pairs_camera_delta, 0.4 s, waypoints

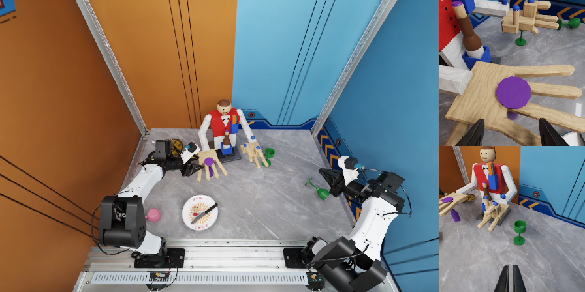R 400 98 696, -55 -45 70, 82 -44 36, 5. L -95 78 843, 80 2 60, 42 69 -59, 57. Camera 885, -1 -64 -77

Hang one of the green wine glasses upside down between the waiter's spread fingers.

R: position x=+0 y=+0 z=+0 rotation rx=+0.0 ry=+0.4 rz=+0.2 grip=+1 | L: position x=-1 y=-7 z=-15 rotation rx=+1.7 ry=+0.7 rz=+0.0 grip=-1
